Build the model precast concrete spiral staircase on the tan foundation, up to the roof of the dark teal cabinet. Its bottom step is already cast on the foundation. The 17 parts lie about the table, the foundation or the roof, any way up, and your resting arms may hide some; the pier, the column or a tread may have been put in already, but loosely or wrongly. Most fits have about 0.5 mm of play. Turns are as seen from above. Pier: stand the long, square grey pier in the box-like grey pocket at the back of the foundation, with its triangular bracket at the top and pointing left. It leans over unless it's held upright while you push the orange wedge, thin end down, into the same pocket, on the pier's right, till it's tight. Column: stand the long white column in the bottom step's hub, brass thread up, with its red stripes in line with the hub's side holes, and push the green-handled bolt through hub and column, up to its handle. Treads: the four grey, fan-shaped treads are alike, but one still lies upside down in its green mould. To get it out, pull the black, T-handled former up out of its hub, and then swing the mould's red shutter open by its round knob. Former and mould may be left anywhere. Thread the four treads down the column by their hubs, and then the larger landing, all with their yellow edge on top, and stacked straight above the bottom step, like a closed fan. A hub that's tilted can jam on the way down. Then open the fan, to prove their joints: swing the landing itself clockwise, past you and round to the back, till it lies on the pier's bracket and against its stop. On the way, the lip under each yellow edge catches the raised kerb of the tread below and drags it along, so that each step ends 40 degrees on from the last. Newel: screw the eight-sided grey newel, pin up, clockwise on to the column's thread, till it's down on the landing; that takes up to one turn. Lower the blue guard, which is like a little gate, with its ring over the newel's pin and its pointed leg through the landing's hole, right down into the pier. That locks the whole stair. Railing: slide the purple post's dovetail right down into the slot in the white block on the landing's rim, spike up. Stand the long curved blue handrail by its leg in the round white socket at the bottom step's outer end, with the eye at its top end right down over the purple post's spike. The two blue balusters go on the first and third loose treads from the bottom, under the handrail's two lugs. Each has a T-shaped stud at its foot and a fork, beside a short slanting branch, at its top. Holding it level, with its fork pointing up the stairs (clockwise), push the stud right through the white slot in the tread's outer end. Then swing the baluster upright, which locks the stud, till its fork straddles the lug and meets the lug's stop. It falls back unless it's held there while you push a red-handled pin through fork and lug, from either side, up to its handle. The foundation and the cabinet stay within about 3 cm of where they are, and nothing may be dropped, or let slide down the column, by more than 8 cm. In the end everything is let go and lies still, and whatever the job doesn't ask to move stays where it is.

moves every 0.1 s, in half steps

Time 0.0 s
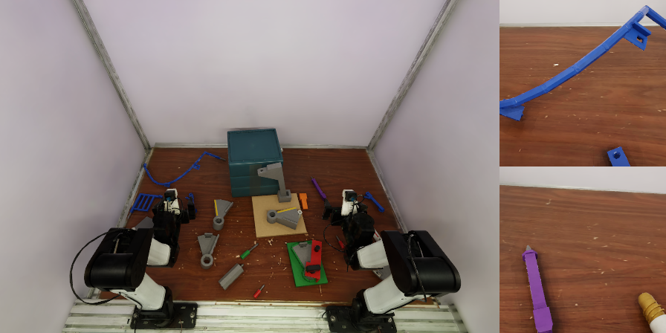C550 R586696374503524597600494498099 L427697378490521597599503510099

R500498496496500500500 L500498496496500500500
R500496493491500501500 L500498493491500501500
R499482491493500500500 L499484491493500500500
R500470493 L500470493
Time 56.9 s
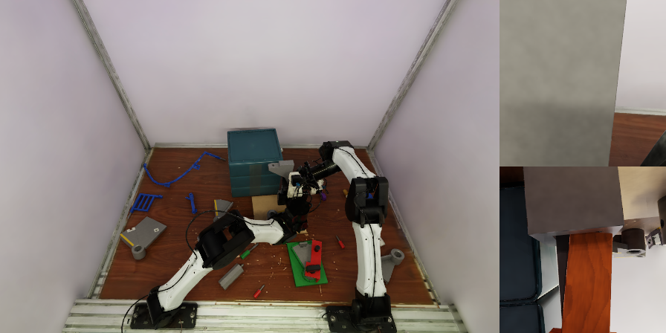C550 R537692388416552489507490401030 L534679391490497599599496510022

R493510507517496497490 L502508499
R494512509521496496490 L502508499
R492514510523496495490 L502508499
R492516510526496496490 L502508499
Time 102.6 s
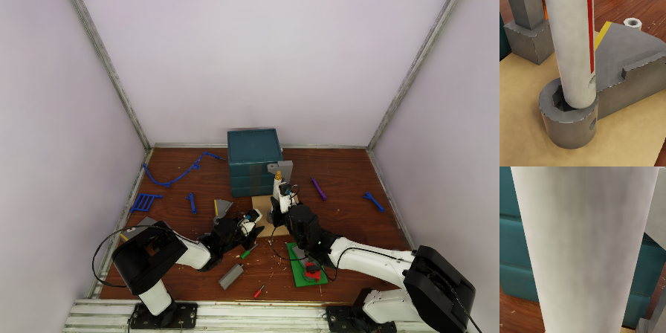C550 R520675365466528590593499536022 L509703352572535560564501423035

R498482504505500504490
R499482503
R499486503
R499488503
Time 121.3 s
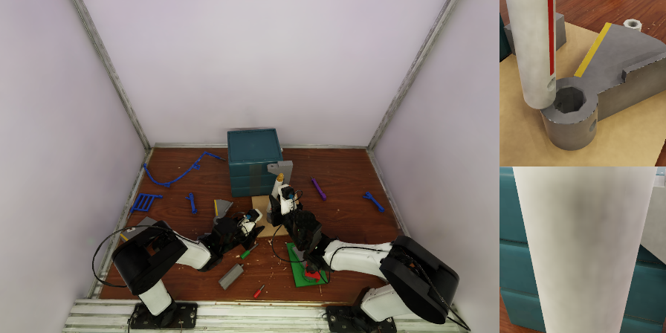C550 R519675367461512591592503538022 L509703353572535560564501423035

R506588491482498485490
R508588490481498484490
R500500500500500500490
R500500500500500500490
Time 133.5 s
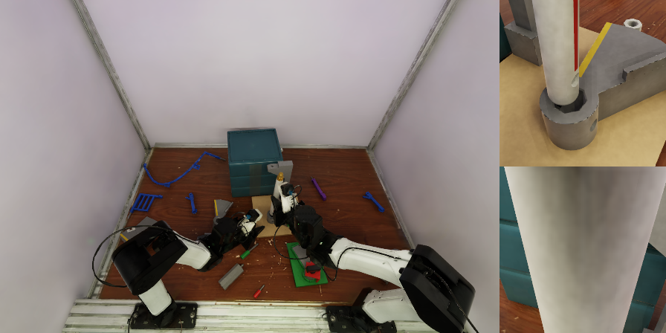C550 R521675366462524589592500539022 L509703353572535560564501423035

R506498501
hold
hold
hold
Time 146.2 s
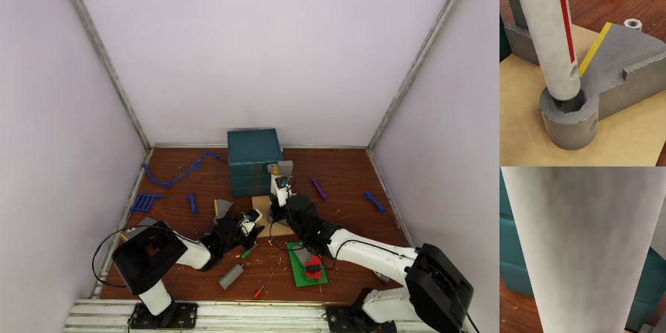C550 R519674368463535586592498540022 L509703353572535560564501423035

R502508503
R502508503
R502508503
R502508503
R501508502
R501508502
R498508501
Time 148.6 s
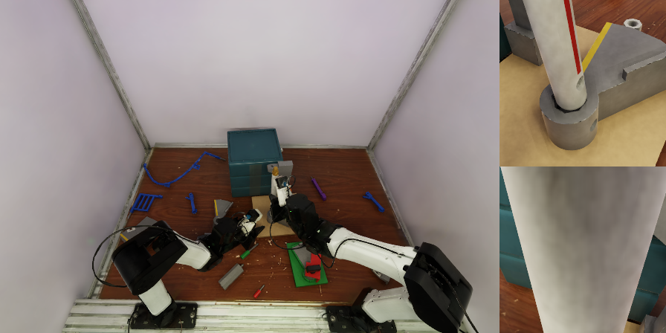C550 R519676368464538585592500539022 L509703353572535560564501423035

R500500504
R499502503
R501504502
R499506503
R500508504495500496490
R500510504495500496490
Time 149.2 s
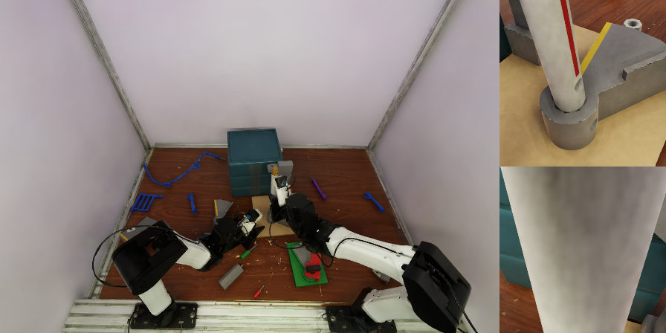C550 R519676368464539585592500539022 L509703353572535560564501423035

R500508504
R501506502
R501504502500500496490
hold
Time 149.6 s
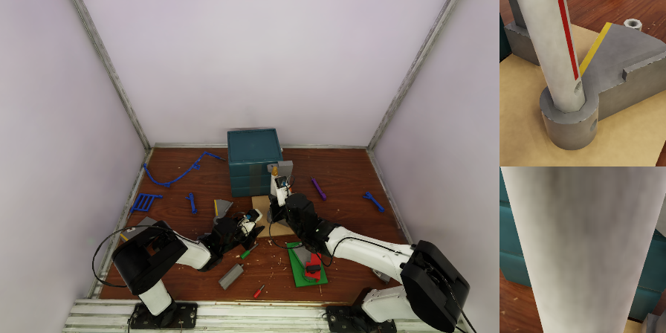C550 R519677368464539585592500539022 L509703353572535560564501423035

R501504502
R502502499503500498490
R501502497507500500490
R501502494510500501490
R501504490511500503490
R505506490511500503490
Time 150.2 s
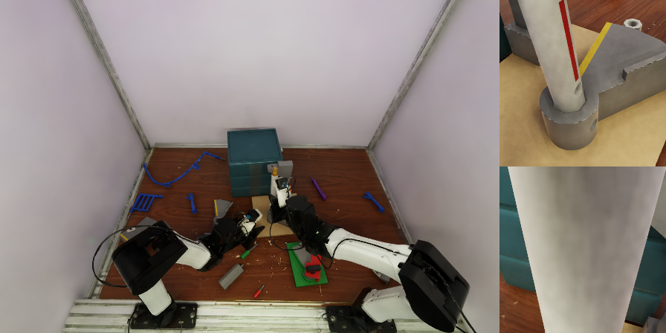C550 R519677368463536586592501539022 L509703353572535560564501423035

R509508488511502503490
R509514485507502500490
R509518485
R508522486
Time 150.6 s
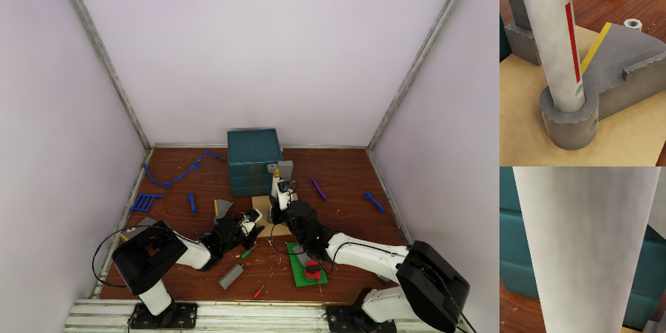C550 R519677367463531588592501539022 L509703353572535560564501423035

R506520487
R507520489499500494490
R505520490498498492490
R505520490498498492490
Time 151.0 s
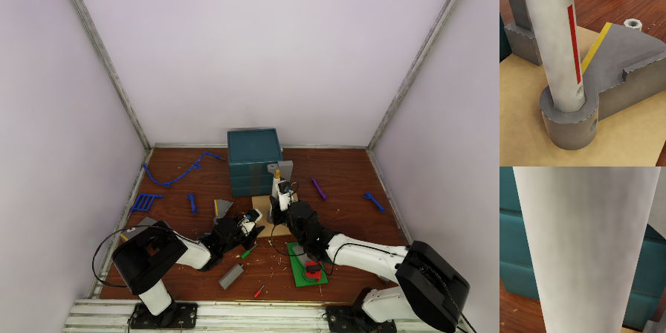C550 R520678367463530588592501538022 L509703353572535560564501423035

R505520490498500492490
R505518490498500492490
R505518490496500493490
R505518492496500493490
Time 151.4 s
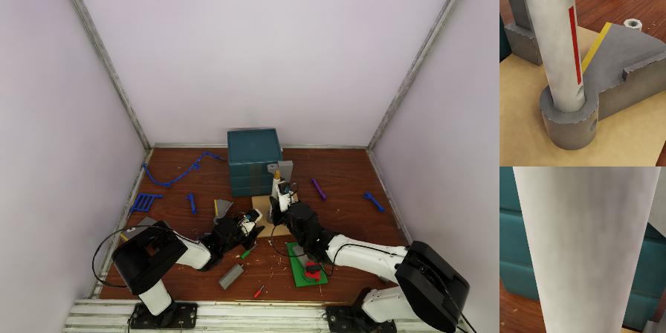C550 R520678367463529588592501539022 L509703353572535560564501423035

R505518492496500493490
R505518492496500493490
R506518494494500494490
R506518494494500494490
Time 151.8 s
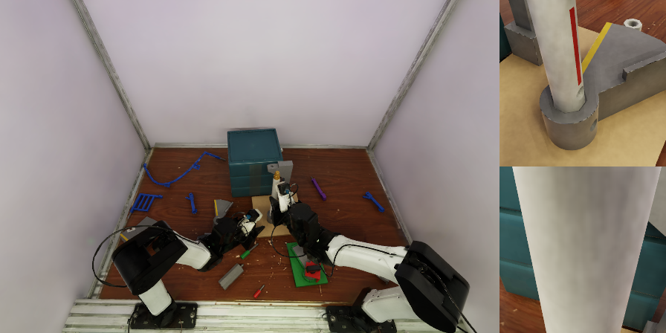C550 R519678367463529588592500539022 L509703353572535560564501423035

R506518494494500494490
R506516494494500494490
R506516494494500494490
R505516497494500494490
R505516497494500494490
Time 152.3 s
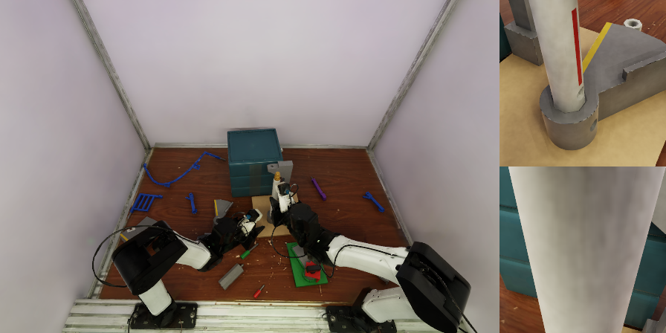C550 R520678366463529588592500539022 L509703353572535560564501423035

R505516497495500496490
R504514500
R504510500
R506506501
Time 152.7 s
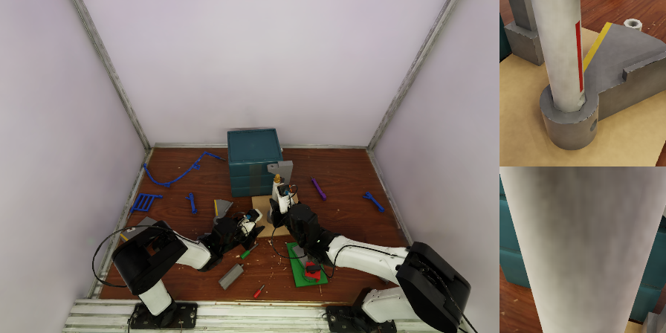C550 R520679365462531587592499540022 L509703353572535560564501423035

R504504502
R504502502
R504502502
R506500501501500502490
R506498501500498504490
R506504499499498503490
R507506500498500501490
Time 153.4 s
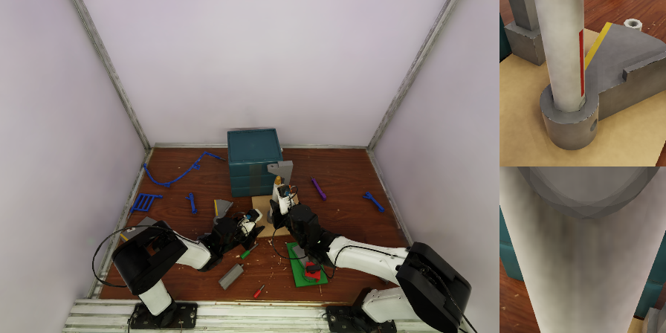C550 R520680365462532587591499541022 L509703353572535560564501423035

R507508500
R506508501497500499490
R507512503
R505518504500500500490
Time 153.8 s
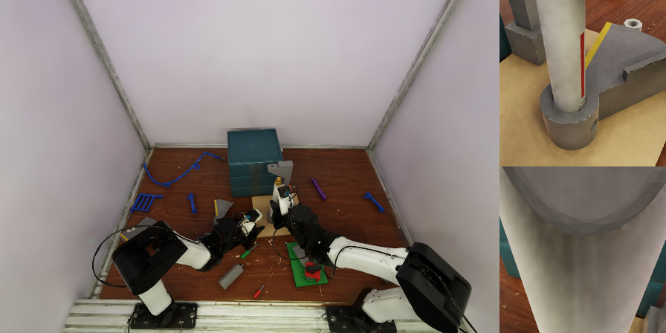C550 R520681365461532587591500541022 L509703353572535560564501423035

R505524504
R505530504
R505536504
R503544505
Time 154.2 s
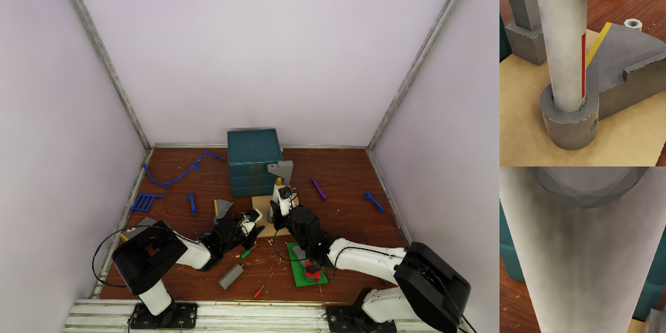C550 R520681365461529587591499541022 L509703353572535560564501423035

R505552504494502499490
R505558504492502498490
R506558501490502495490
R506548501490502495490
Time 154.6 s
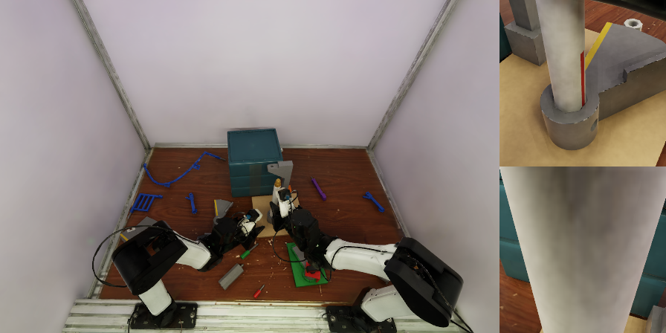C550 R520684365461529587591500541022 L509703353572535560564501423035

R507540500490500495490
R506530501493502497490
R504514502497502499490
R503508505498502501490
R503504505499502503490
R503504505
R503504505
R503504505
R503504505
R503504505
R503504505
R503504505
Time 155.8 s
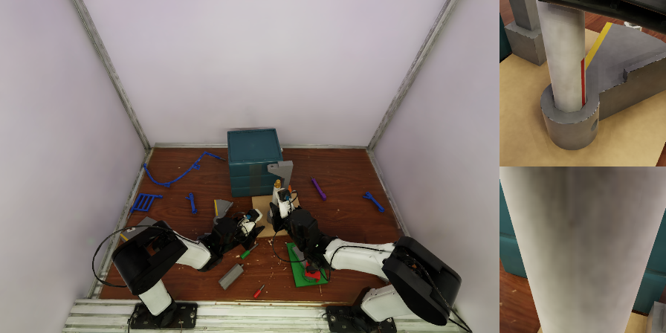C550 R520685365461530587591500541022 L509703353572535560564501423035

R501504506
R500504504500500500524
R500504504500500500524
R500504504500500500520
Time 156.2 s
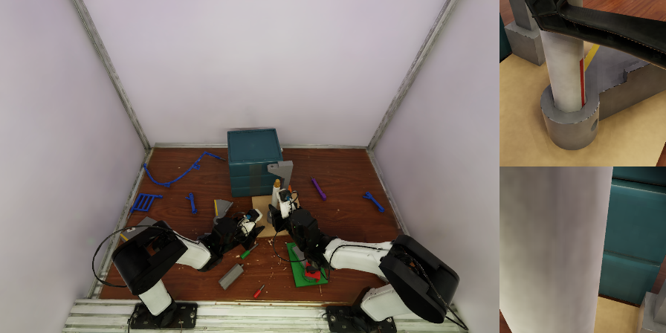C550 R522688366464533587592499539044 L509703353572535560564501423035

R488484500503498505500
R483472499507496507500
R484472501507496507500
R488472503507498507500
R488474503507498507500
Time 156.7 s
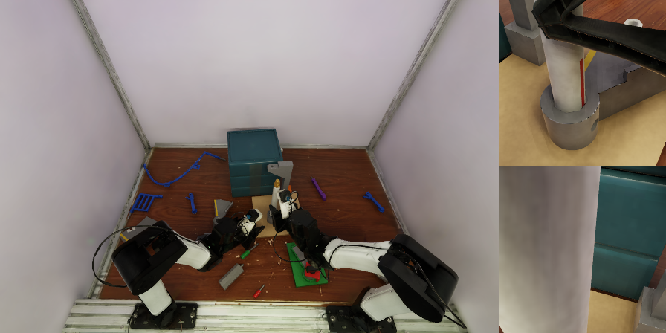C550 R522689366464533587592498539044 L509703353572535560564501423035

R489476502504498507500
R489478502504498507500
R492482502503498505500
R496490500
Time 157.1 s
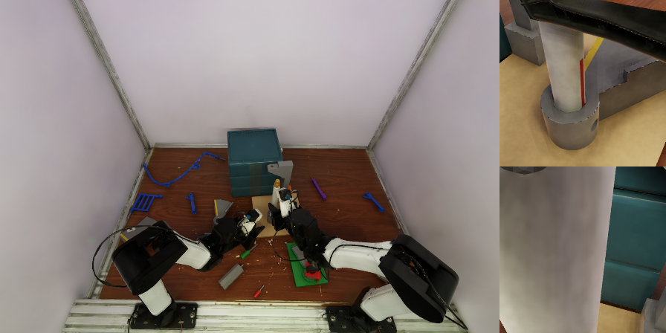C550 R521686366463530588592500539044 L509703353572535560564501423035

R497496499
hold
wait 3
R509498476499500498500 L493514493490498511505
R519496455496500498500 L485528483482498520505
